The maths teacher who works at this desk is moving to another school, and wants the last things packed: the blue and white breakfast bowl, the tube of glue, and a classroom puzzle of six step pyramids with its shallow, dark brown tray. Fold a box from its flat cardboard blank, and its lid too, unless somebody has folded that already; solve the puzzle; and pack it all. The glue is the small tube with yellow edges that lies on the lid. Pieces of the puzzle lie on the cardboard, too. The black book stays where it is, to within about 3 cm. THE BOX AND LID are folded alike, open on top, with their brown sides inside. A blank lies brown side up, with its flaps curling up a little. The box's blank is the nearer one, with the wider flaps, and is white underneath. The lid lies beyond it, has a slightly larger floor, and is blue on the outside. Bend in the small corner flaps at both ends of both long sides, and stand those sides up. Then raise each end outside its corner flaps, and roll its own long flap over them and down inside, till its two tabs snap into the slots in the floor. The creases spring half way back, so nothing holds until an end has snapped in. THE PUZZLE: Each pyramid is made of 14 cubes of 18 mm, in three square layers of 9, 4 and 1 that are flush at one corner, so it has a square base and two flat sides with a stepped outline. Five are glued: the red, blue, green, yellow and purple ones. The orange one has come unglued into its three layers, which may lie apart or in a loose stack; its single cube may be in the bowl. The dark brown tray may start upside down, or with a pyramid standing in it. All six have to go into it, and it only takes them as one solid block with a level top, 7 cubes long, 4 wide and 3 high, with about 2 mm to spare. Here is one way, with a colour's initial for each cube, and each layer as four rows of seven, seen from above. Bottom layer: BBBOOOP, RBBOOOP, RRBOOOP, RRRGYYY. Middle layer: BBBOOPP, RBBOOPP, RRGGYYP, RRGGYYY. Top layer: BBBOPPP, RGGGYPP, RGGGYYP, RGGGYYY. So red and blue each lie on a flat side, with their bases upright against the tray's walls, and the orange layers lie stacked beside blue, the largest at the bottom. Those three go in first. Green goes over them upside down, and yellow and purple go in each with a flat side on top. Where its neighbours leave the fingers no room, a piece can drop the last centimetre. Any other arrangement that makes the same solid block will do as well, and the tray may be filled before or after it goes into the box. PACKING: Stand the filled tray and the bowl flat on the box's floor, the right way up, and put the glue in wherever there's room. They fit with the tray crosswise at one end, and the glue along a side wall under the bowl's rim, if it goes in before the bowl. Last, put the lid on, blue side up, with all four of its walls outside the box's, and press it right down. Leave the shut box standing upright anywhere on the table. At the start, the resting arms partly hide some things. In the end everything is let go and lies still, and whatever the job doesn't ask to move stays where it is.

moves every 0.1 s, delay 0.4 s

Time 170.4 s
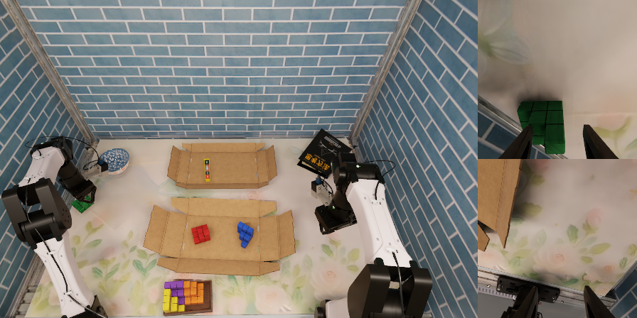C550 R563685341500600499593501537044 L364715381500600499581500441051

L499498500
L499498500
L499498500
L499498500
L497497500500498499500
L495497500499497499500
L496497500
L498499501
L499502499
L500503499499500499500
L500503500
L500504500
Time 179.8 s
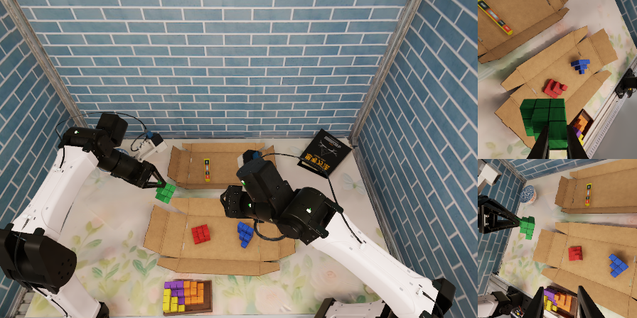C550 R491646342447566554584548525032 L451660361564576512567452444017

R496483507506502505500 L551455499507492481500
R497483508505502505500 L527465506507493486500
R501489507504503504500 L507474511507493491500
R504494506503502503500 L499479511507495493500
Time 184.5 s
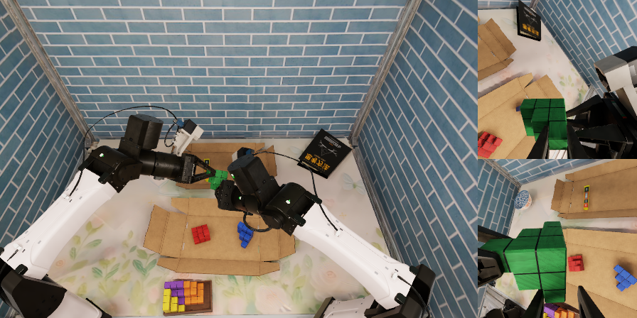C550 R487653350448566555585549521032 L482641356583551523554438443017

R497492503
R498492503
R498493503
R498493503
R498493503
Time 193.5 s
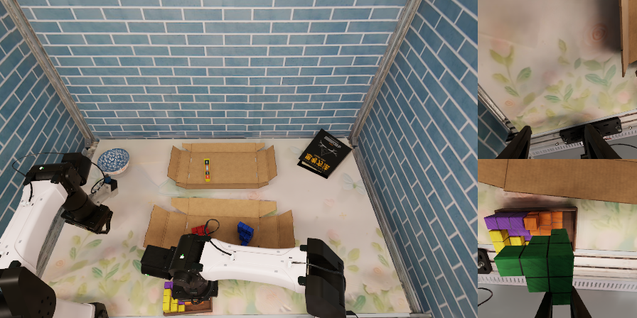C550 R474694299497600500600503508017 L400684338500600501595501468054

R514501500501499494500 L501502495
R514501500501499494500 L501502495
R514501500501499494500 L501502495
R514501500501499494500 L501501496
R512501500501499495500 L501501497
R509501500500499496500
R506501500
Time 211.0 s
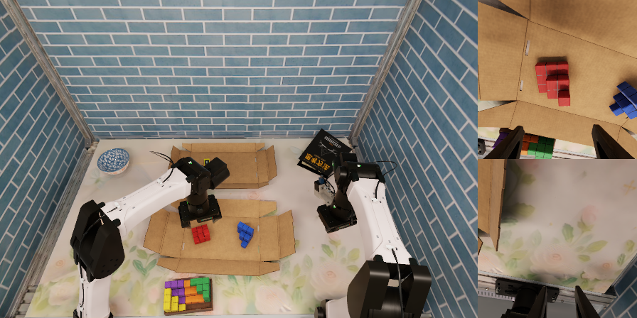C550 R565686341502600498594498534027 L470698350499600498596501529069

R493498498501498503500 L500495506
R493498498501498503500 L499495506
R493498498501498503500 L499495506
R493498498501498503500 L499496505
R493498498501498503500 L499497504
R493498498501498503500 L500497503
R494498498501498503500 L500497503
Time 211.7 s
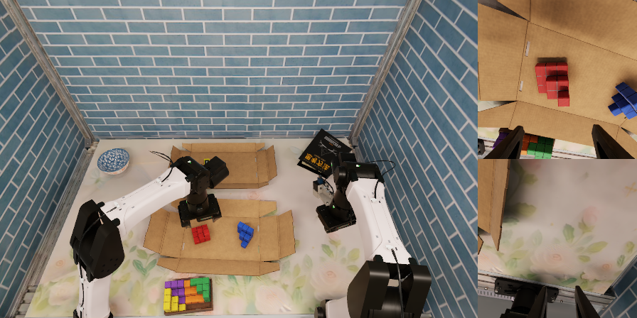C550 R564686341502600498594498534027 L470698350500600499595501530069

R495499498501499503500 L499498502
R497500499 L499499502
R498500499 L499499501
L499499501
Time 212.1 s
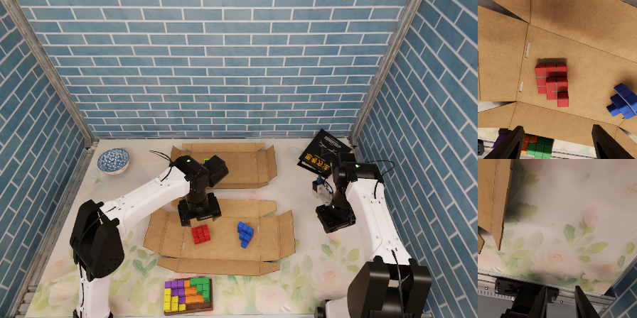C550 R564685341501600499594499535027 L470697351500600499595500530069

L499499501
L499499501
L499499502
hold
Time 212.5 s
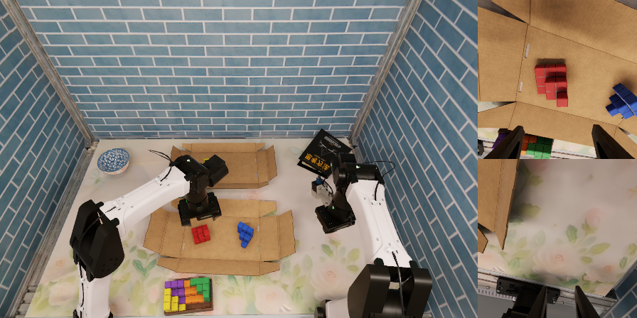C550 R563685341500600499593500536027 L470697351500600499595500530069

hold
hold
hold
hold
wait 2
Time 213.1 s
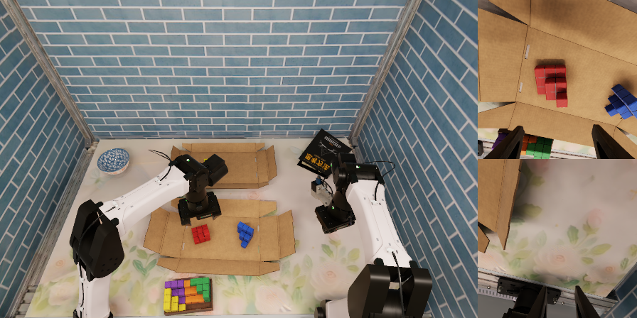C550 R563685341499600500593501536027 L470697351501600499595500530069

hold
L499518501
L498535503500498500500
L497544504
L498543506
L503536508503499498500
L504536506503499499500
L504534504
L503533503
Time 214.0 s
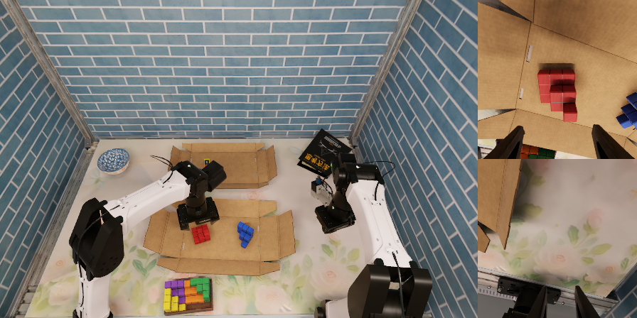C550 R563685341499600499593501536027 L468705351499600497595502532069

L502524503
L502517502
L503509501500501500500
L502505498
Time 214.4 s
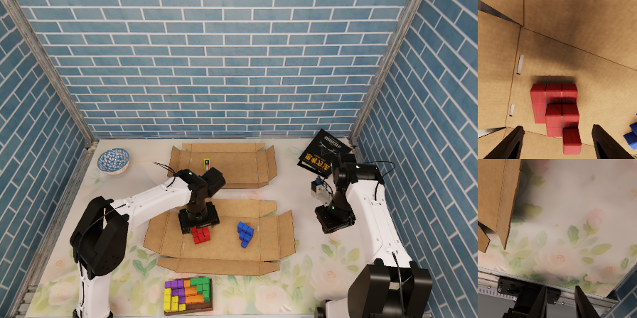C550 R563685341499600499593501536027 L468714352500600499595500532069

L502505497
L502506497
L502505497
L501506498
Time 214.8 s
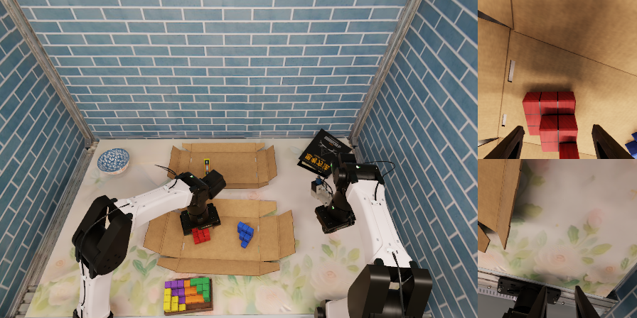C550 R563685341499600499593501536027 L469716353501600500595499532069

L501506498
L501506497
L501505497
L502505497
L501506497
L501506497
L501506498
L501505498
L502505497
L502505497
L502505497
L501506498
L501506498
L500505498
L501505498
L501505498
L501505498
L501504499
L500505499
L500504499
L501503499
L501503499
L502505497
L503508495500500501500
L503508495
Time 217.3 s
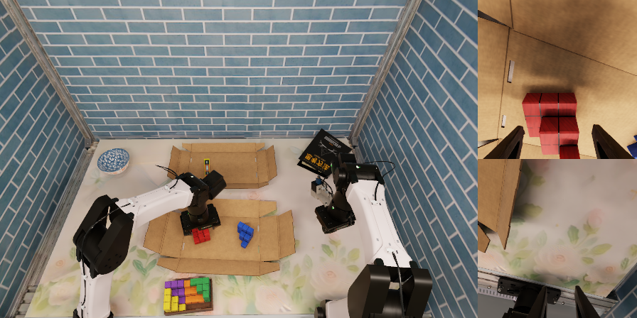C550 R563685341499600499593501536027 L469716352501600500595499532069

L502508496
L500507497
L499506498
L499505498
L499505498
L499505498
L499505498
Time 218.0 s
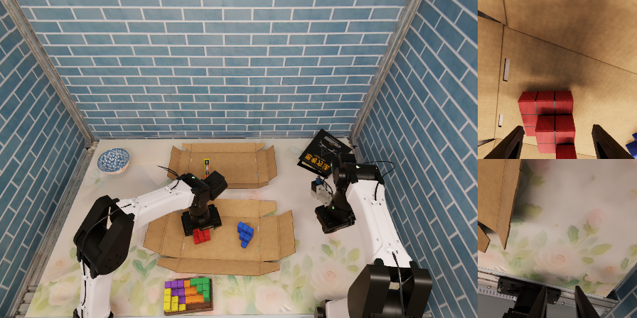C550 R563685341499600499593501536027 L469717352501600500595499532069

L499505498
L499505498
L499504498
L499503498
L499502499
L499502499
L499502499
L499502499
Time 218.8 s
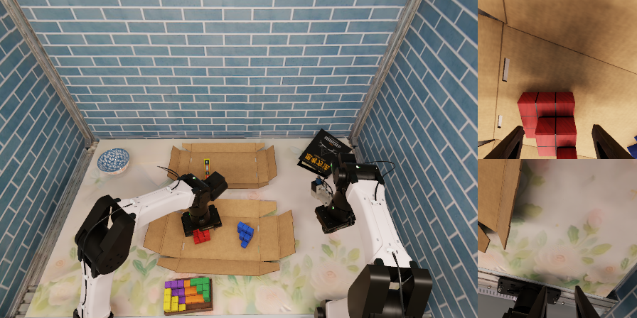C550 R563685341499600500593501536027 L469717352501600499595500532069

L499502499
L499502499
L499502499
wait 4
L500499500500501500495
L500499500500501500495
L500499500500501500490
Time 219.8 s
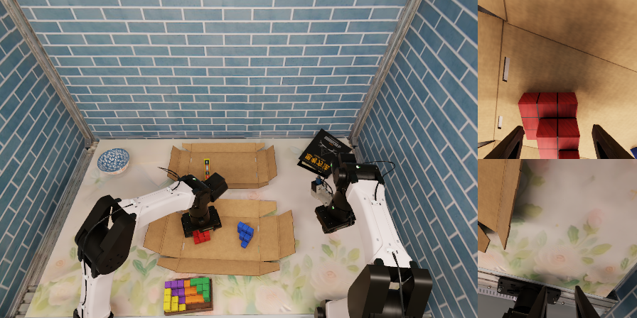C550 R563685341499600500593501536027 L469718352500600499595500532069

L500499500500501500490
L500499500500501500490
L500499500500501500490
L500499500500500500490
L500499500500500500490
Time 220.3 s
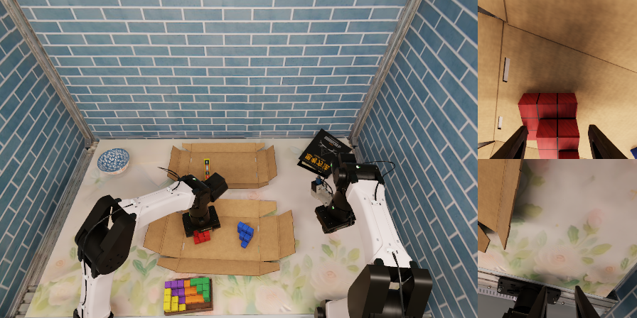C550 R563685341499600500593501536027 L469718352500600500595500532056

L500499500500500500490
L500499500500500500490
L500499500500500500490
L500499500500500500490
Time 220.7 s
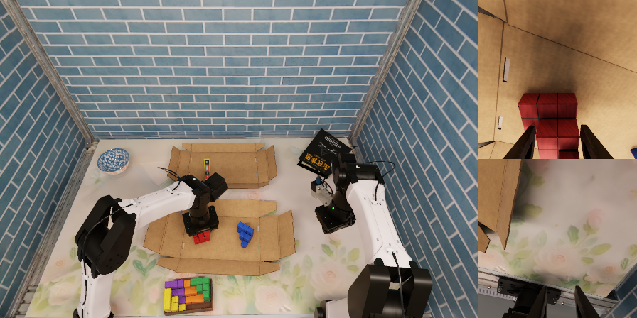C550 R563685341499600500593501536027 L469718352500600500595500532042

L500499500500500500495
L500499500500500500495
L501499500500500500495
L500499500500500500505
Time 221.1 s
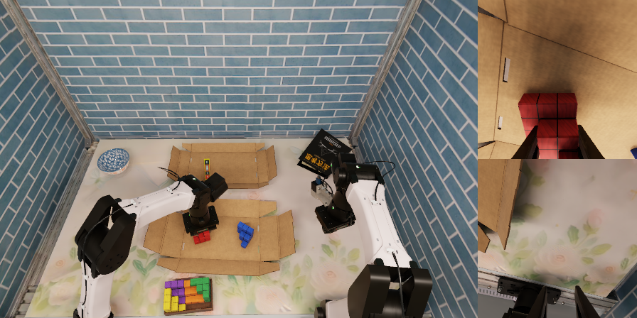C550 R563685341499600500593501536027 L469718352500600500595500532035

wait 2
R474483506511489504510 L502476500500501498500
R449465511522478508510 L503453500501502497500
R430451513529469512517 L508431504506508487500
R426447513531467514512 L512418506511514477500
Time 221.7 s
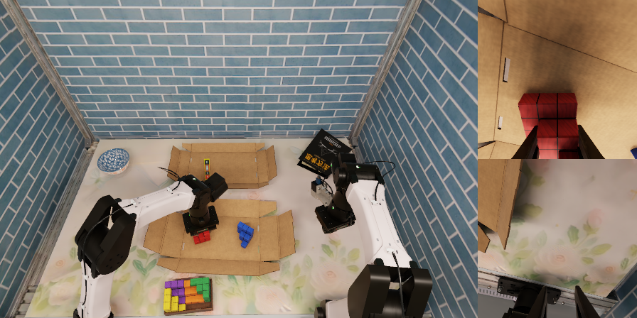C550 R563685341499600500593501536027 L469718352500600500595500532035

R427451512529468514518 L512415501513521469500
R427455513527468513512 L514418500514526464500
R427454515528468513517 L518416503517530461500
R427450516530468514512 L525413505520533459500
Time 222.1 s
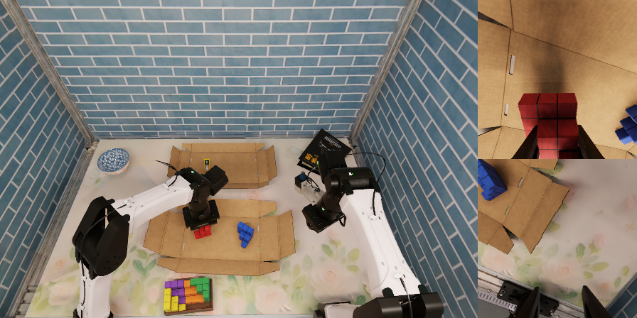C550 R546672342489597522580496559046 L471704353507600504596492527035

R425450518530467514518 L529409505522535457500
R423449519530467514512 L531404504524536455500
R421447520531466514517 L531403504524536454500
R420447519532466514512 L531403502524537454500
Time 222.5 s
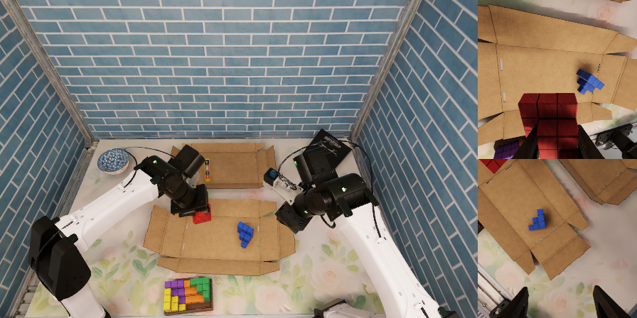C550 R524659343467586538557486581068 L472680353540591512591459502035

R442461516524476511507 L524426500520528465500
R464473512516485509500 L518451498514520476500
R486486510509494505500 L512479495507512487500
R495494508505498502500 L508490495505508492500
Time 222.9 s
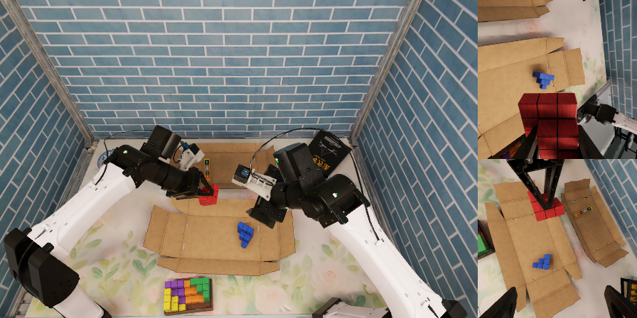C550 R502646346444570544530468590090 L479658355573567509566432469035

R496496507504500502500 L506490498505505493500
R495496506503499502500 L505490499504504494500
R495496506503499502500 L505488500505504493500
R495496506503500502500 L505486501505504493500
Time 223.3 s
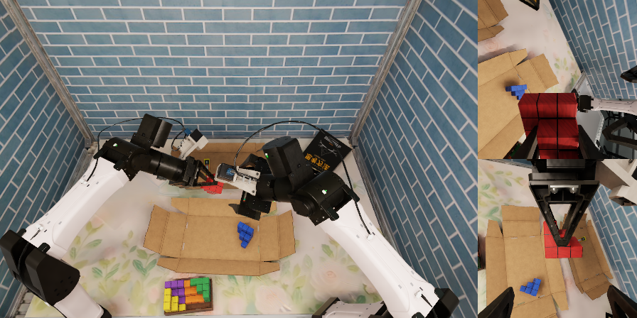C550 R496641347436563544522460589090 L482650354583556504552426457035

R495496506503500502500 L505486501505504493500
R495497506503500502500 L505486500505504493500
R496496507503500502500 L505486501505504493500
R495496507503500502500 L505486501505504493500
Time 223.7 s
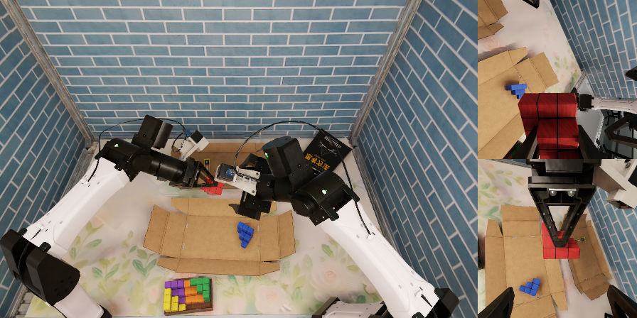C550 R496641347436563544521460589090 L482651354582556503552426457035

R495496507503500502500 L505486501505504493500
R495496506503500502500 L505486501505504493500
R495496507503500502500 L505486501505504493500
R495496507503500502500 L505487501505503494500
R496496507503500502500 L503490501504502495500
R496496507503500502500 L502493501503501497500
R495496507503500502500 L501495500
R495496506503500502500 L500496499
R495496506503500502500 L500497500
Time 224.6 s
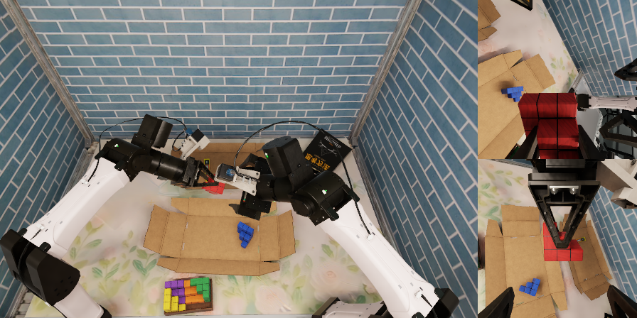C550 R496641347436563544521460589090 L483649354585553502547425453035

R495496507503500502500 L499497500
R496496507503500502500 L499497499
R496496507503500502500 L499497499
R495496506503500502500 L500497499
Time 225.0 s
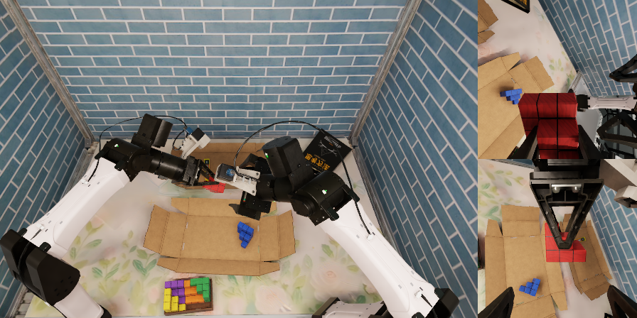C550 R496641347436563544522460589090 L483648354585552502546425452035

R495496506503500502500 L500497499
R495496506503500502500 L499497499
R496496507503500502500 L499497500
R496496507503500502500 L499497500
R496497506503500502500 L500497499
R495497505502500502500 L500497499
R496498505 L499497499
R491504508501499502500 L499497500
R485510511501499503500 L499497500
R482513513500499503500 L499497499
R482517514499499503500 L499497499
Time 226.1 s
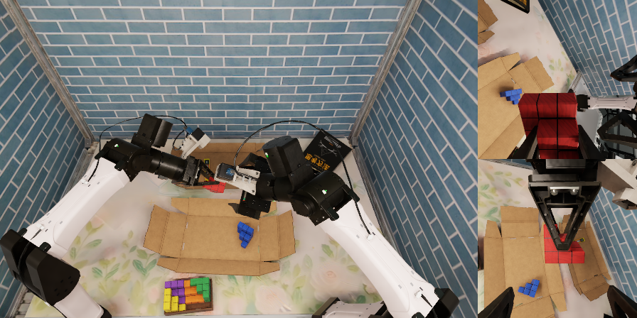C550 R495641347436562544522459589090 L483648354585552502546425452035

R483514514499500503500 L500497499
R483512513500500503500 L499497499
R483511512 L499497499
R483512512500501502500 L499497500
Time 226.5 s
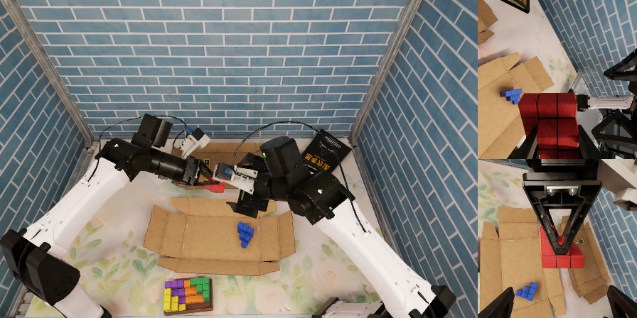C550 R493644350436562545522459588090 L483648354585552502546425452035

R484513512 L500497499
R485513512 L500497499
R489511510 L499497499
R491508507 L499497500
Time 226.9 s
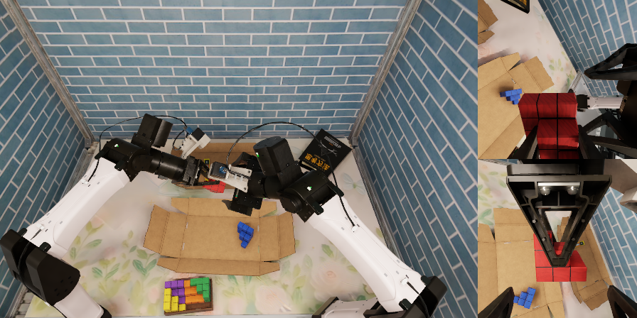C550 R490646353435561545522459588090 L483648354585552502546425452035

R494504505 L499497500
R496502504500500502500 L499497499
R496502504 L499497499
R496502504 L499497499
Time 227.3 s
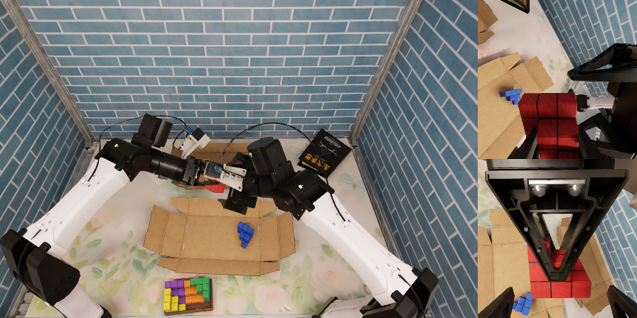C550 R488648355435561545523459588090 L483648354585552502546425452035

R495502503 L500497499
R495502503 L500497499
R495502503 L500497499
R495502504 L499497500
R495502503 L499497500
R495502503 L499497499
R495502503 L500497499
R495502504 L499497499
R495502504 L499497499
R496503503 L499497499
R496503503 L500497499
R496504503 L500497499
R496504502 L500498499
R496504502 L499498499
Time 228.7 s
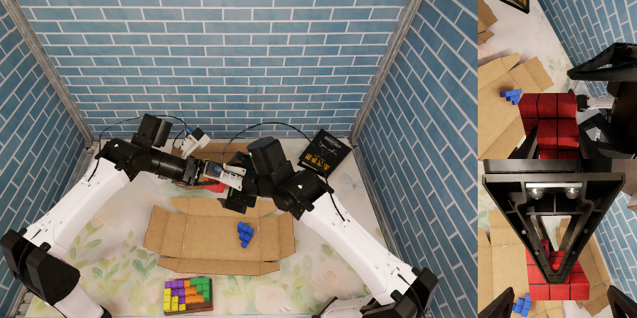C550 R488648355435561546523458588090 L483648354586552502546425452035

R496504502 L499498499
R496504502 L499498499
R496504502 L500498498
R496504502 L500498498
R496504502 L499498498
R496505502 L499498499
R497504501 L499498499
R498502500 L499498499
L499498499
L499498499
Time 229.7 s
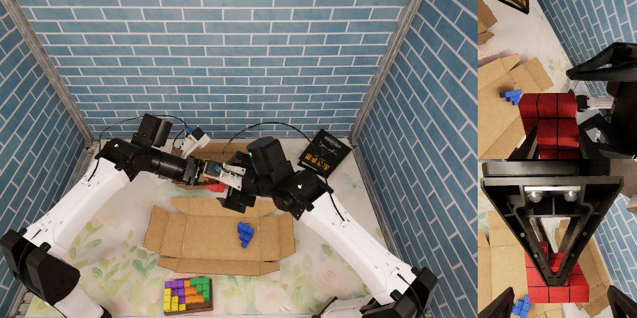C550 R487648355434560546523458588090 L484648354586552502546425452035

R500500500500500500495 L499498498
R500501500500500500495 L499498498
R500501500500500500490 L499498498
R500501500500500500490 L499498498
R500500500500500500490 L499498498
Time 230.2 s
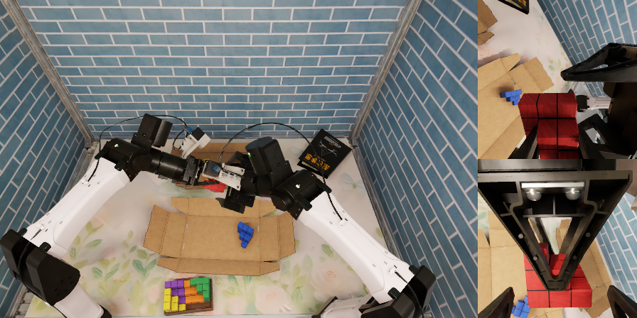C550 R487648356434560546523459588089 L484648354586552502546425452035

R500500500500500500490 L499498498
R500500500500500500490 L500499499
R500500500500500500490
R500500500500500500490
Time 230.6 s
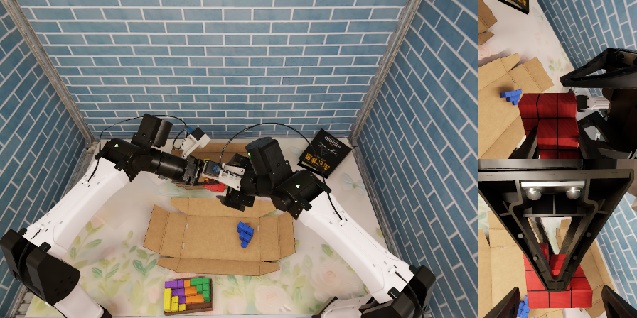C550 R487649356434560546523459588076 L484648354586551502546425452035

R500500500500500500490
R500500500500500500490
R500500500500500500490
R500500500500500500490
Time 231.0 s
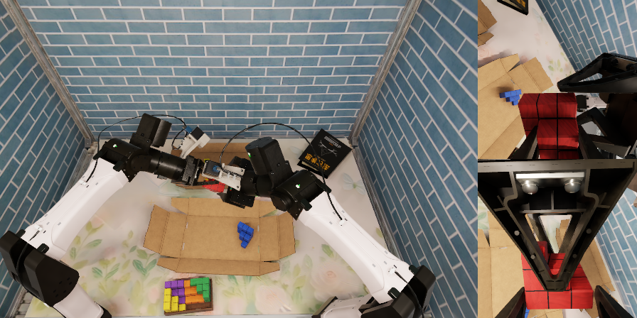C550 R487649356434560546523459588061 L483647354586551502546426451035

R500500500500500500490
R500500500500500500495
R500500500500500500495
R500500500500500500495
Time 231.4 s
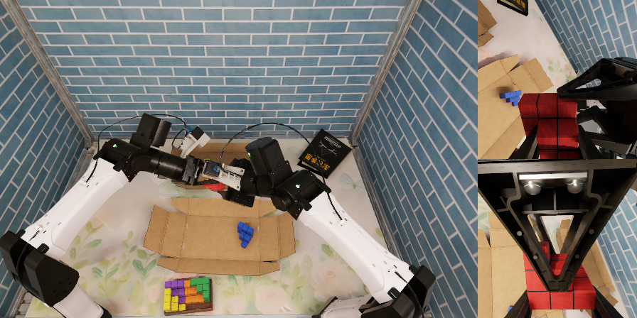C550 R487649355434560545523459588053 L483647354586551503546426451035

R500500500500500500505
hold
hold
L499501500499500501538
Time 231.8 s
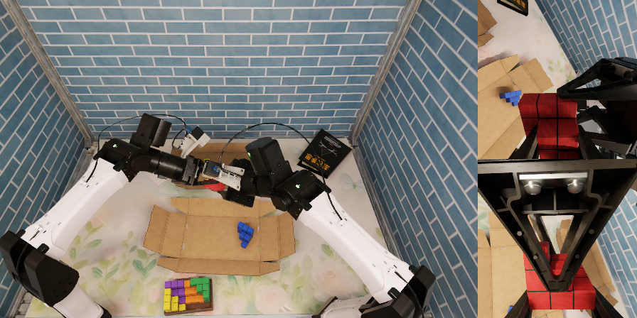C550 R487649355434560545523459588053 L483647354586551503546426451035

L499501500499500501538
L500501499499500500523
hold
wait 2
L500499501
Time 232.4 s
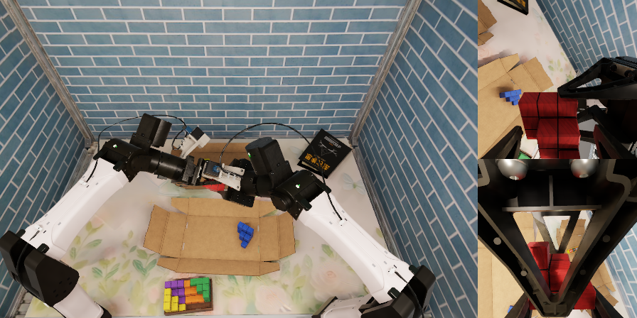C550 R487649355434560545523459588053 L483647354586551502546425452073

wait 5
L488490501
L475481501
L465475501
L461474499
L474487494499503500500
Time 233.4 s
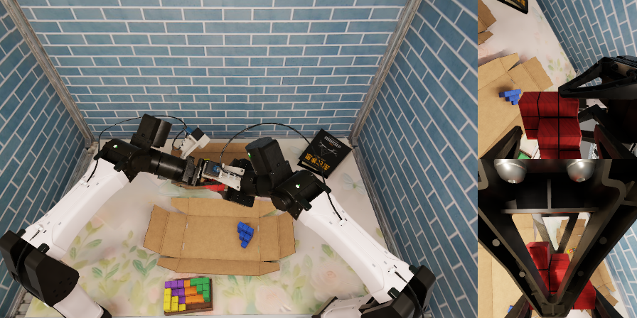C550 R487649355434560545523459588053 L483648354586551502545425452073

L487498492497504501500
R497515480492513498500 L497505493496504501500
R493529459485526496500 L500504497497503501500
R489539445479536496500 L501503499
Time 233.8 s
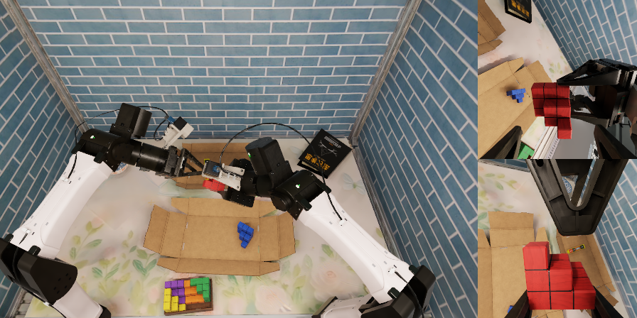C550 R487649355434560545523459588053 L472638356587549506546426451073

R495536447479544496500 L501502501
R500530455479551498500 L501502501
R500531458479554498500 L501502501
R499531457480554498500 L501503501
